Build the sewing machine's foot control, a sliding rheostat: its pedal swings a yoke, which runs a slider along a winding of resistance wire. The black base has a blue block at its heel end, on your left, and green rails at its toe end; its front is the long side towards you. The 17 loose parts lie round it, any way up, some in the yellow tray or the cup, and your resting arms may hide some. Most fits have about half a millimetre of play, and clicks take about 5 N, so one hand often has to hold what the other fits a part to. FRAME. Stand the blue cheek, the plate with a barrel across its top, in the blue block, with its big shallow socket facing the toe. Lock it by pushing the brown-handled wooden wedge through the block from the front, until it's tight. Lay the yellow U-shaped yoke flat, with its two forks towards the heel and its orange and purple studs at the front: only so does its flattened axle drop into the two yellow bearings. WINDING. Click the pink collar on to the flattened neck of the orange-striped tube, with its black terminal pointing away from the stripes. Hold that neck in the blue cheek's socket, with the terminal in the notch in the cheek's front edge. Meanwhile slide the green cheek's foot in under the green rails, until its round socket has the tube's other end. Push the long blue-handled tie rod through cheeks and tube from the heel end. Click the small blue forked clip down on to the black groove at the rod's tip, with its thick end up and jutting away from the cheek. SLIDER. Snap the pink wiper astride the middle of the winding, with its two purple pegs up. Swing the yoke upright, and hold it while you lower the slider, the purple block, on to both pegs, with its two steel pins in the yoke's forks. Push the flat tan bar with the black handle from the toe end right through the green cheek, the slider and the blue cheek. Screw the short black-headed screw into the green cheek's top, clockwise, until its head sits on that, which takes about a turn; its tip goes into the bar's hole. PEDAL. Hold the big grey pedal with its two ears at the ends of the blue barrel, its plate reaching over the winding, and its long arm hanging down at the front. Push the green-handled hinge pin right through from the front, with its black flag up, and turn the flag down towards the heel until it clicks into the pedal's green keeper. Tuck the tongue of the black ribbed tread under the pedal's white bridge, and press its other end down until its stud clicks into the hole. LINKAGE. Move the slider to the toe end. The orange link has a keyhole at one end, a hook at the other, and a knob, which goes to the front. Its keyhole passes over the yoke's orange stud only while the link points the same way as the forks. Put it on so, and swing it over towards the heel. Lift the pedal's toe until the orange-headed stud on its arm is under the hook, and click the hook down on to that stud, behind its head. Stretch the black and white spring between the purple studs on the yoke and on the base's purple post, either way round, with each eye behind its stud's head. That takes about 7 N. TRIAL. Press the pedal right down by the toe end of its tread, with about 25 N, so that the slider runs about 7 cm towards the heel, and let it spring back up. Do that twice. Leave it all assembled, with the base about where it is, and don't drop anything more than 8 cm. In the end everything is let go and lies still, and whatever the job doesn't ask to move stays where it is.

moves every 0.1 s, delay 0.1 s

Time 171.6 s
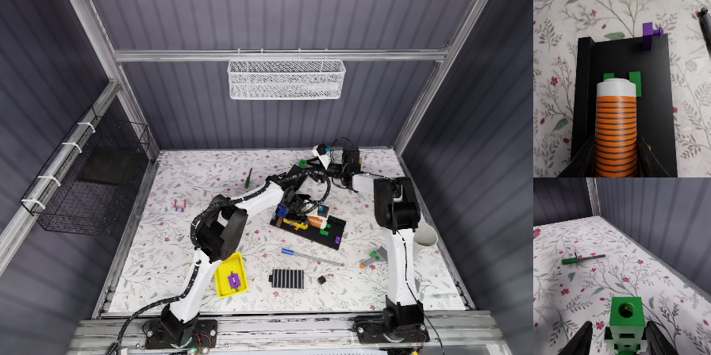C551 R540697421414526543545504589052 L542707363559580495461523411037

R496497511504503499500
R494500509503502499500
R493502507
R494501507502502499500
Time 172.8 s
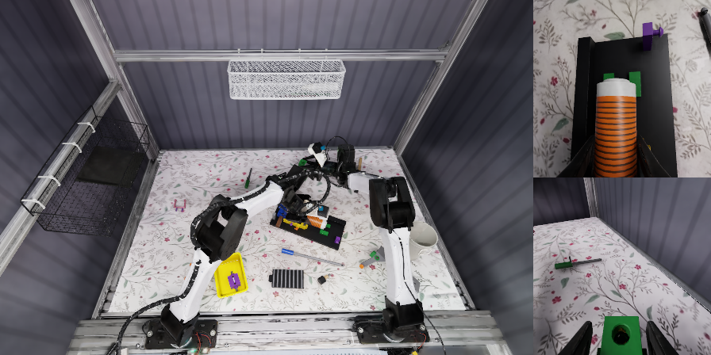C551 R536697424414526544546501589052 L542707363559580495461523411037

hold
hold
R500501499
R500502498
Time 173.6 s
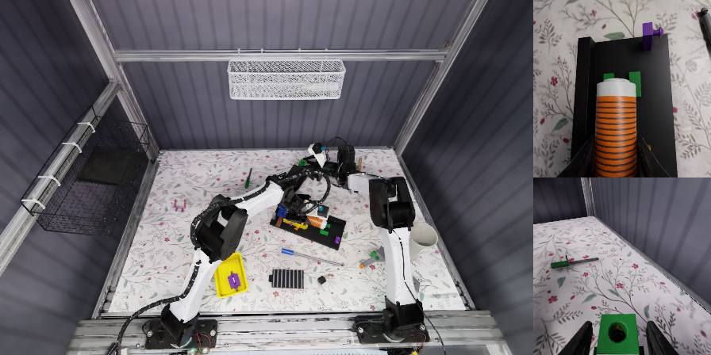C551 R537698425415526546547500588052 L542707363559580495461523411037

R500498500
R500498500500499500460
R500498500500499500460
R500498500500499500467
R500498500500499500473
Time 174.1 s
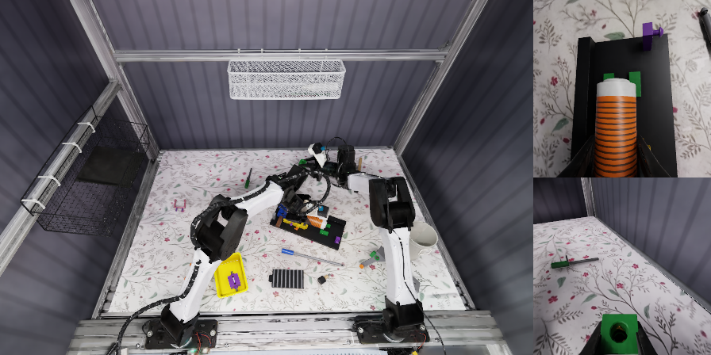C551 R537698425415526546547500588028 L542707363559580495461523411037

R500498500500499500473
R500498500500499500473
R502479500502500500490
R505460500505501499490
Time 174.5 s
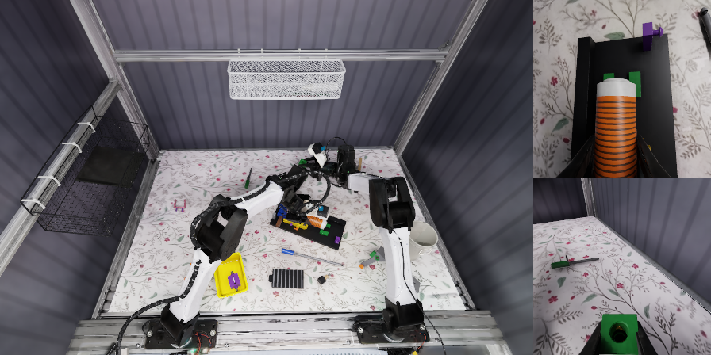C551 R537698425415526546547501588028 L542707363559580495461523411037

R514452487513503498490
R521443475522505497490
R526447466527507496490
R528453470529508496490
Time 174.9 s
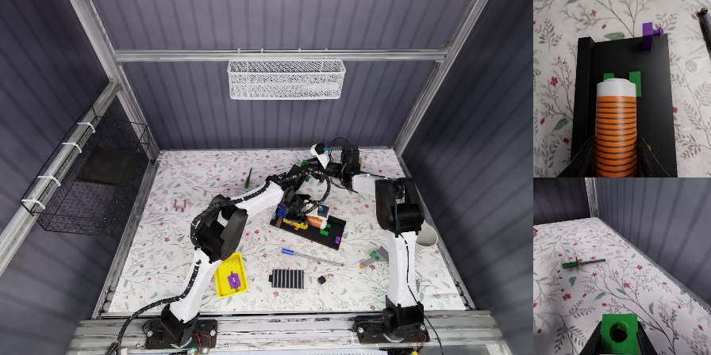C551 R539692417416526547548496588028 L542707363559580495461523411037

R528460473528509495490
R522467482524507496490
R521469479522507496490
R521469476522507496490
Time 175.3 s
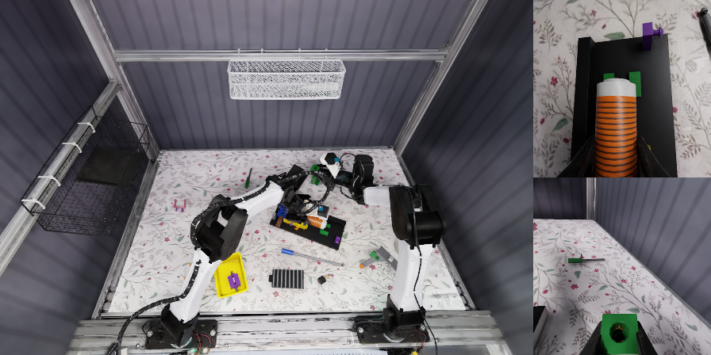C551 R546686407420521555552480583028 L542707363559580495461523411037

R524472467520507495490
R520472475519506496490
R518476474515504496490
R516483471510502497490
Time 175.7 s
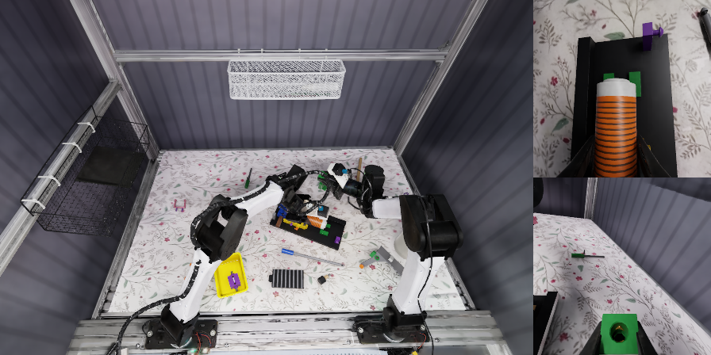C551 R552684396423518561554470578028 L542707363559580495461523411037

R516491462505500497490
R512491469505499498490
R507494466500496499490
R504500462495494500490
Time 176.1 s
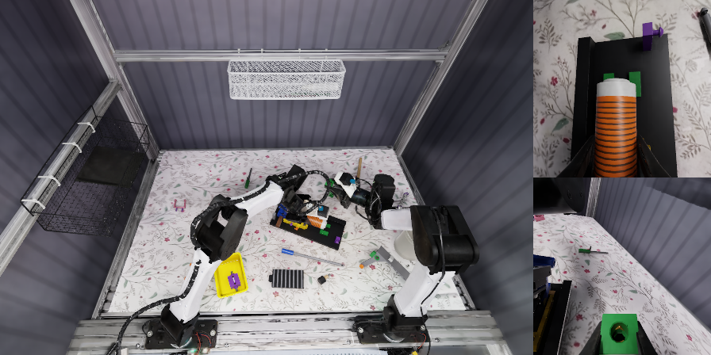C551 R556683386424519562554467577028 L542707363559580495461523411037

R504505454490492501490
R503504465492493501490
R501506464490492503490
R500509460487490505490
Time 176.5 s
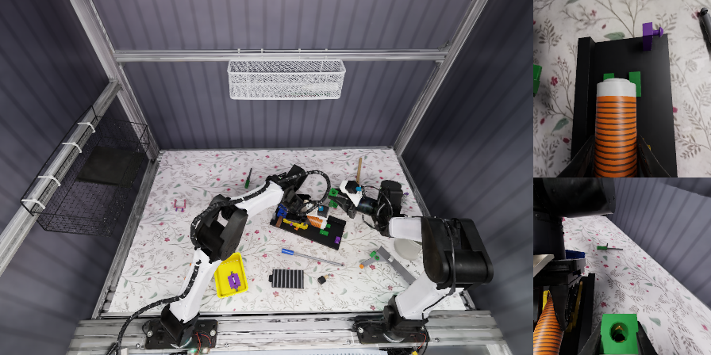C551 R558684376420523556550474583028 L542707363559580495461523411037

R500509458486491505490
R499507459487490506490
R498506461489491507490
R499506463490491507490
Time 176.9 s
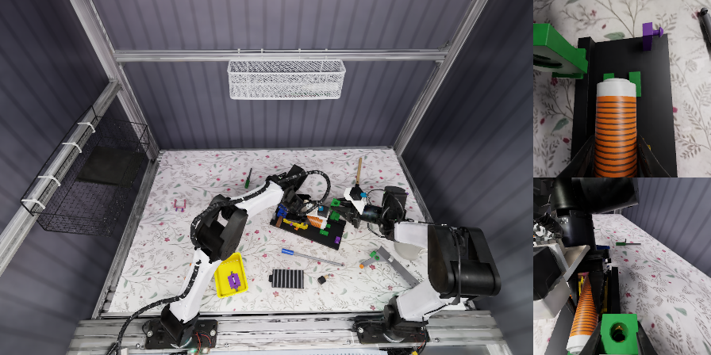C551 R558687366415527546545488589028 L542707363559580495461523411037

R499504470493493506490
R499505479496495504490
R498507485498496503490
R499509488499497502490
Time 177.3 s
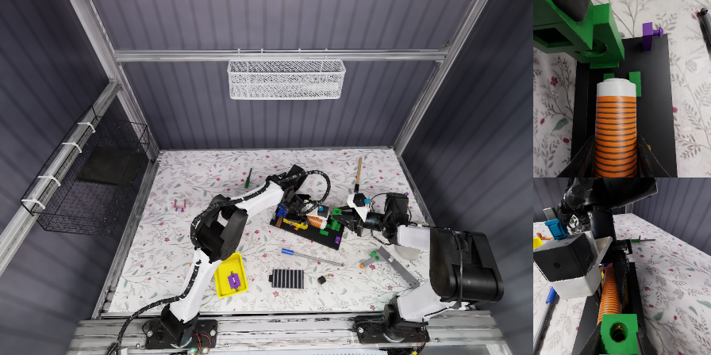C551 R559689359412526540541498591028 L542707363559580495461523411037

R500510491499498502490
R500511492
R500511493499499502490
R500509493
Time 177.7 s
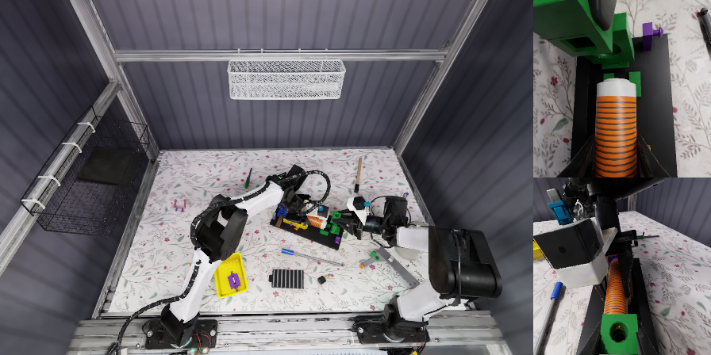C551 R559692358412527539540500592028 L542707363559580495461523411037

R500507494
R500504495
R500501496
R500500496
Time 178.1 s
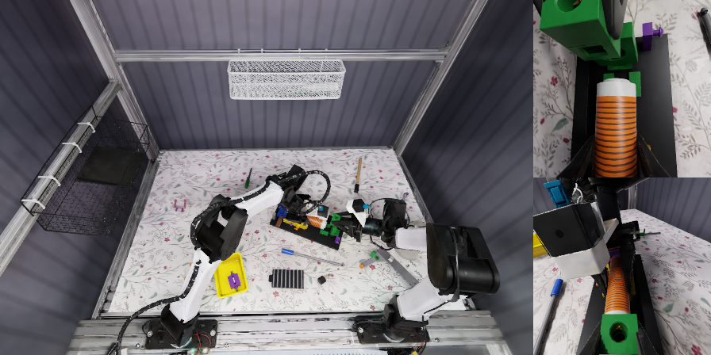C551 R559694357412527539540501591028 L542707363559580495461523411037

R500500495
R500500495
R500500496
R499500498
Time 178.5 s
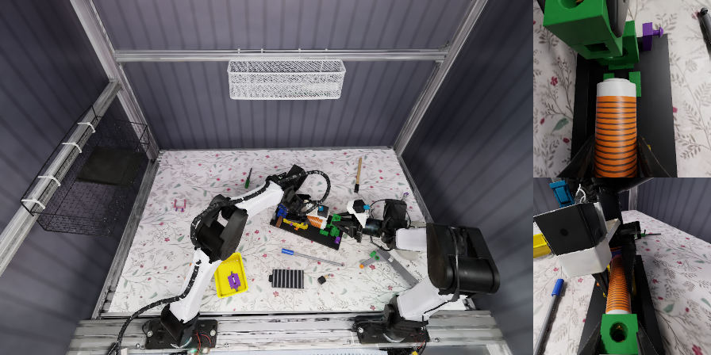C551 R559694356411526538540501592028 L542707363559580495461523411037

hold
hold
hold
hold
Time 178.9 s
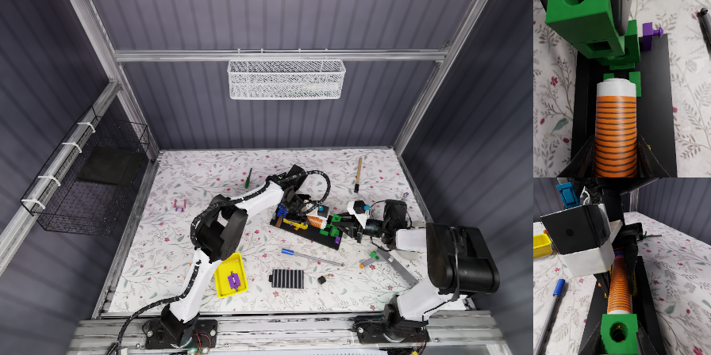C551 R559694356411525538539500592028 L542707363559580495461523411037

hold
R499501500 L500500501
R498502501 L500500501500499499490
R498504500
R499505500
R500504500
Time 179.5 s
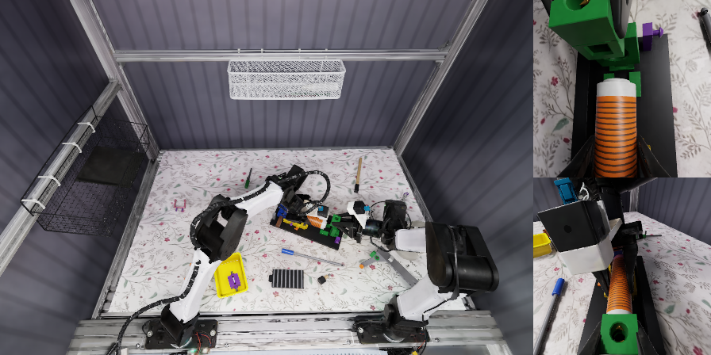C551 R559695356411525538539500592028 L542707363560580495461523411037

hold
R498501503
R497501504499502499490
R495500504
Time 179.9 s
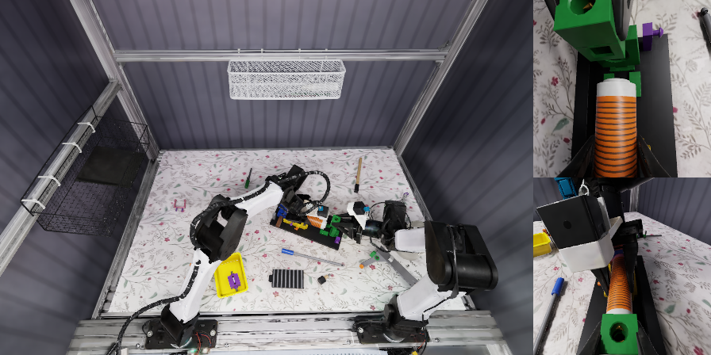C551 R559695356411524538539499592028 L542707363560580495461524411037

R494501505
R495501506
R495501507
R495501507
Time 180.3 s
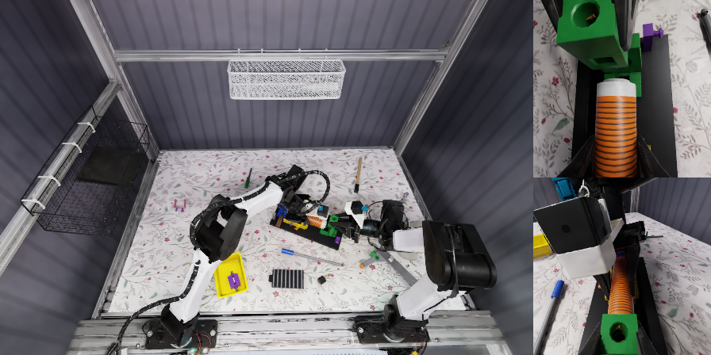C551 R557695357411524538539500592028 L542707363560580495461524411037

R494500506
R494500506
R493500506
R494500505
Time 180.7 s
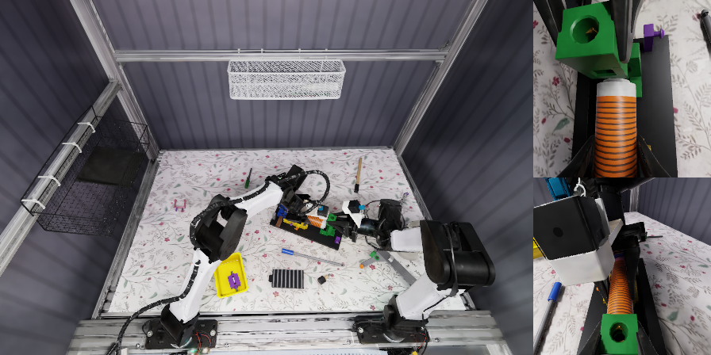C551 R555695358411525538539499592028 L542707363560580495461524411037

R495500505
R496500505
R495499505
R493499505500501499490
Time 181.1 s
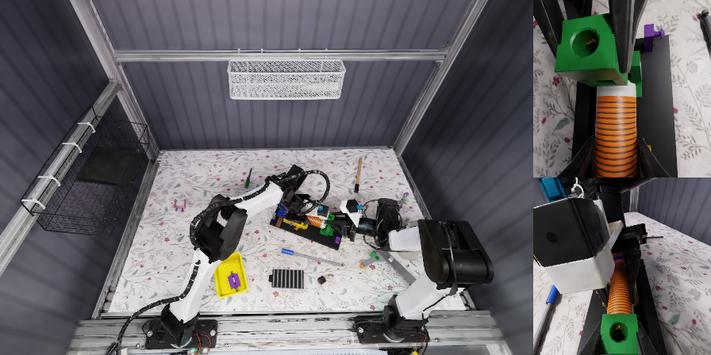C551 R554695358411525538540499592028 L542707363560580495462523411037

R491500504500500499490
R493500504
R495500504
R496500503
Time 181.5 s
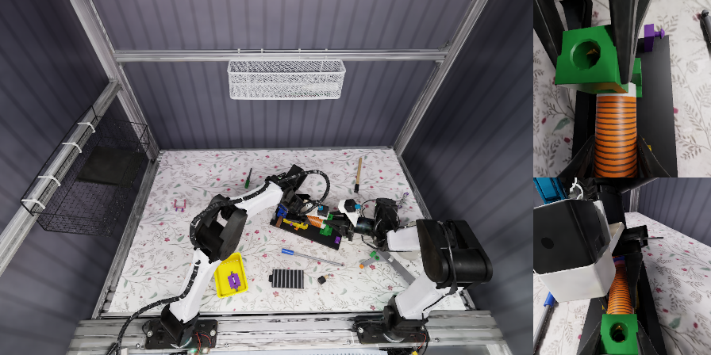C551 R553695359411525539539499592028 L542707363560580495462523411037

R498499503
R500499503499501500490
R500499503
R499499503
R499499502
R499499502
R499499503
R499499502
R499499502
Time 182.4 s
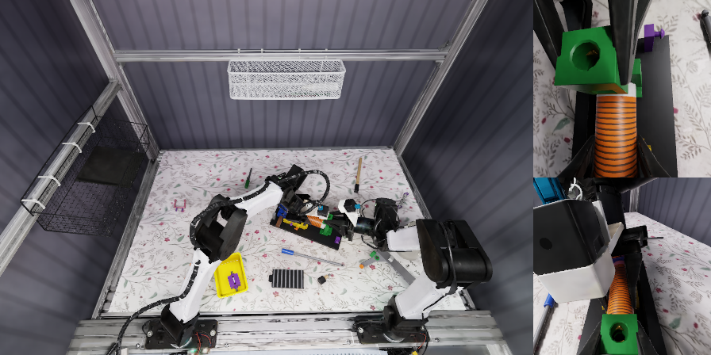C551 R553695359411525539540499592028 L542707363560580495462523411037

R499499502
R499499502
hold
hold
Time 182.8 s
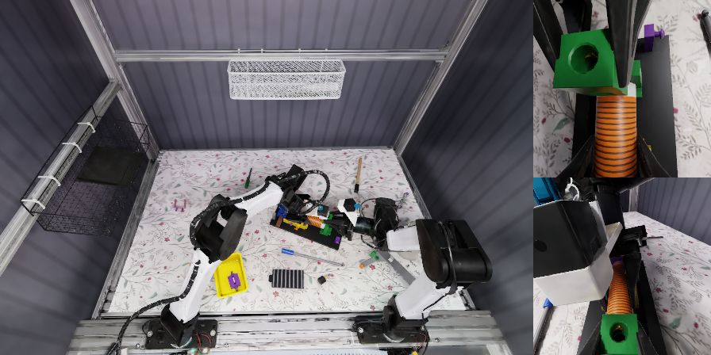C551 R552695359411525539540500592028 L542707363560580495462523411037

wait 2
R498499501 L500500500500500500517
R495500500501498500490 L500500500500500500517
R496500500 L500500500500500500516
R496499500 L507496504504502498500
